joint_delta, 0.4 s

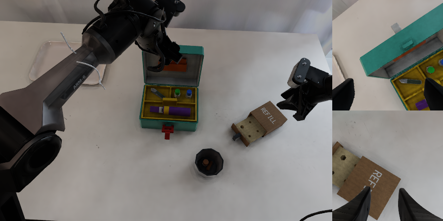R joints -26 108 -74 35 59 -99, 391 -313 110, 25 43 -87, 88 -48 1, 32. L joints -37 113 -114 14 66 -2, 449 58 245, 50 -5 -86, -51 -82 -25, 79. Camera 6 10 693, 50 2 -87, 5 -100 1

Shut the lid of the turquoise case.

R500500500500500500501 L498539464540494684501
